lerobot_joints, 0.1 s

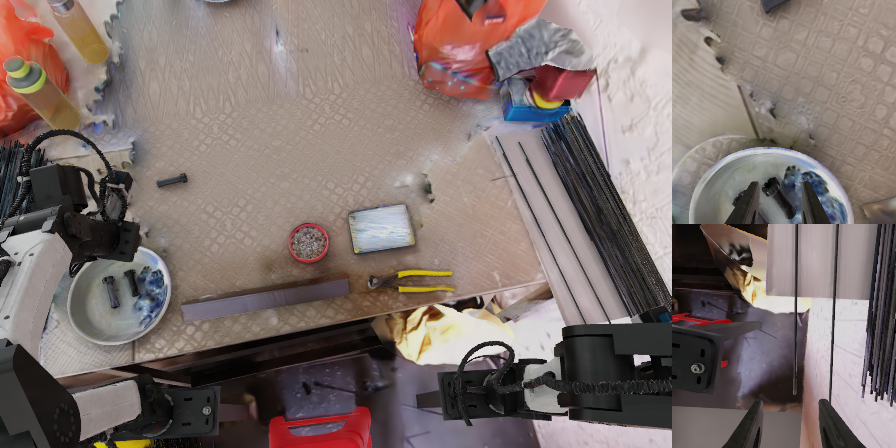R joints -100 80 55 -72 -17 -113, 17 -499 95, 31 7 -95, 21 -98 -1, 39. L joints 13 81 54 -44 6 25, 297 353 89, 32 -3 -95, -22 -97 -4, 29. Camera -13 -10 851, 39 -2 -92, -6 -100 0
{"right_j1.pos": -99.8, "right_j2.pos": 80.1, "right_j3.pos": 54.9, "right_j4.pos": -72.4, "right_j5.pos": -17.2, "right_j6.pos": -112.9, "right_grip.pos": 42, "left_j1.pos": 13.1, "left_j2.pos": 81.2, "left_j3.pos": 53.9, "left_j4.pos": -44.4, "left_j5.pos": 6.0, "left_j6.pos": 25.4, "left_grip.pos": 31}

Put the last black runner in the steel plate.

{"right_j1.pos": -99.8, "right_j2.pos": 80.1, "right_j3.pos": 54.9, "right_j4.pos": -72.4, "right_j5.pos": -17.2, "right_j6.pos": -112.9, "right_grip.pos": 42, "left_j1.pos": 12.1, "left_j2.pos": 89.1, "left_j3.pos": 61.3, "left_j4.pos": -44.7, "left_j5.pos": 10.8, "left_j6.pos": 41.8, "left_grip.pos": 35}
